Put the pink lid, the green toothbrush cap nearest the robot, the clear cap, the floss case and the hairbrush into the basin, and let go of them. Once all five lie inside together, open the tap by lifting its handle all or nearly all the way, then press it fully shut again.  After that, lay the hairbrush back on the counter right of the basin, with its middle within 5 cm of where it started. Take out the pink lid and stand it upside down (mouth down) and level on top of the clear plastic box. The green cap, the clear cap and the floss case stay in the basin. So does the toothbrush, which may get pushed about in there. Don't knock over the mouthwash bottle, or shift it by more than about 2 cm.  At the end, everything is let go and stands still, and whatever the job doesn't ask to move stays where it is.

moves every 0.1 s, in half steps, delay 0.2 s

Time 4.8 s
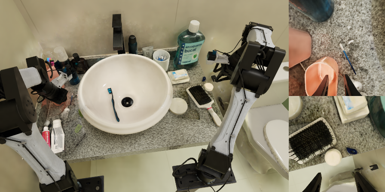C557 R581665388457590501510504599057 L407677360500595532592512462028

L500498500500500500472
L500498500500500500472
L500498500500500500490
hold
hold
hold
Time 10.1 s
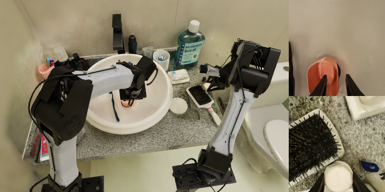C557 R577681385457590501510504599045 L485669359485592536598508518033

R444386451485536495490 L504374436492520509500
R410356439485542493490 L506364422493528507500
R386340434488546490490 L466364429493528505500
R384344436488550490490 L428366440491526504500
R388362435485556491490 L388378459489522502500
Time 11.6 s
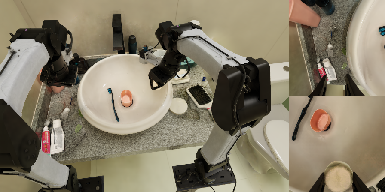C557 R510646355469595500566522572045 L427637345482596521598518503033

R402554478502522513490 L466612498500510488500
R423548496504518511490 L475588504502506488500
R442548504504514511490 L483570505500504488500
R469544513503512507490 L497532514506504491500
R483540513503510505490 L507508518510504492500
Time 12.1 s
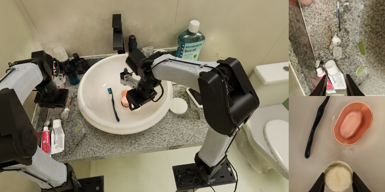C557 R491663342467594496571528565045 L415662338487599510599513500033

R491522515504508503490 L513496517509504494500
R494504513506506503490 L514496511507504493500
R495492515506504503490 L515496507505502493500
R498492512 L515496505505502493500
R500492512 L513494505503502492500
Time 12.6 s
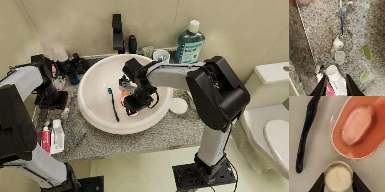C557 R488670342466594496573529562045 L414665340487599511599513499033

R500492512 L509494504503502494500
R500492512 L508494503
R500492512 L504494503
R500492512 L502494502
R500492510 L498494502
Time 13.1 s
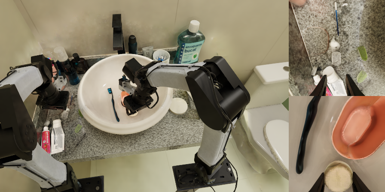C557 R488670342466594496573529561045 L415665340491599512600509499033

R498492510 L498494502
R497492508 L498494502
R497492508 L500494502
R497492508 L499494504
R497492508 L498496502
R497492504
R498492500
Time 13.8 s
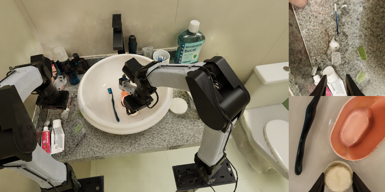C557 R488670343466594498574528562045 L415665340491599513600509499033

R498494498
R501496496
R501498494
R501498494
R501498494
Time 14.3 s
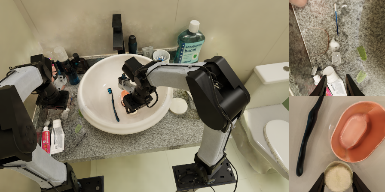C557 R488670344466594499574528562045 L415665340491599513600509499033

R501498494
R501498496
hold
hold
hold
hold
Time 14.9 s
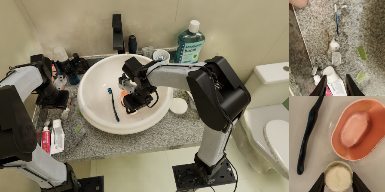C557 R488669343466594498574528562045 L415664340491599513600509499033

hold
R500500500500500500514 L500500500500500500508
R500500500500500500513 L500500500500500500508
R500500500500500500512 L500500500500500500505
hold
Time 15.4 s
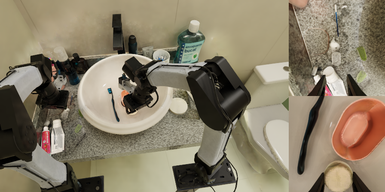C557 R488669343466594498573528562051 L415664340491599513600509499039

hold
hold
R510476500496498497500 L494530509504498501500
R520450500491496494500 L489560518508498503500
R538422501492496499500 L489580514506498503500
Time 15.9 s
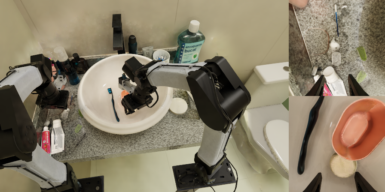C557 R488669343466594497574529561057 L415664340491599514600509499041

R555410498492494501500 L489594504
R587400492493496503500 L493590495494498497500
R607392493493498507500 L494582489491498496500
R620390502499502508500 L496562487492498497500
R621392508502504509500 L499546486492498499500
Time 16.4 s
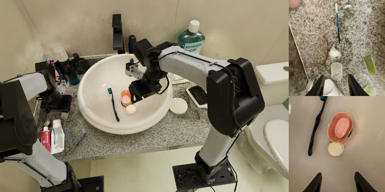C557 R497652347463593498575531559057 L414674343490598516599510499041

R623424515509506504500 L501534484494498499500
R628452522514510501500 L501530484494498499500
R628512503514510492500 L503532482492498497500
R621552492513508486500 L504532480492498497500
R626590480510504479500 L503526482492498497500
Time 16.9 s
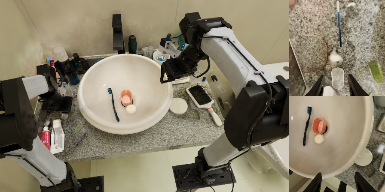C557 R525632355459590513581530551057 L414677343490598517599510499041

R634602490511502474500 L500518488494498499500
R648606503514502468500 L499508496
R651604508516500466500
R644600500514500468500
R639596495509500471500
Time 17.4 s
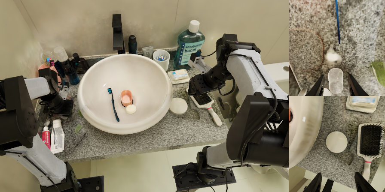C557 R553647350470593521589519541057 L414681341491599513600509499041

R607580491504498476500
R581570491497496483500
R542550493496494489500
R519536495495492493500
R505528495494494497500
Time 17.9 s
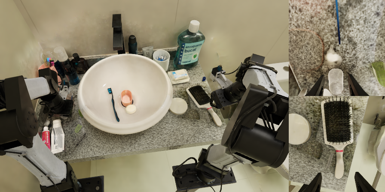C557 R576661348484595527593505535057 L414681341491599514600509499041

R501526492494496499500
R500526490492496499500
R500526488492496501500
R500524490492498501500
R499516494
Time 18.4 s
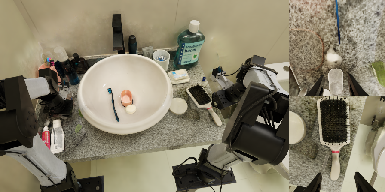C557 R577662349486595527593503538057 L414681341491599513600509499041

R498506498
hold
hold
hold
R500500500500500500473 L500500500500500500460
